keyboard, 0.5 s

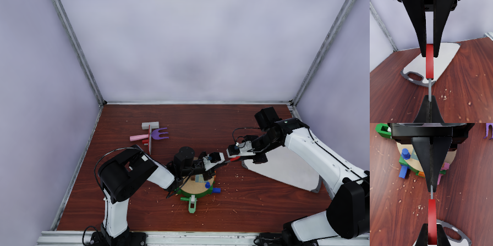R 202 688 420, -47 87 12, -18 -24 95, 8. L 144 734 420, 96 17 24, 19 25 -95, 2. Camera 862, -1 75 66, 100 2 0

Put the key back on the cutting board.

R> x8 L> f1 z26
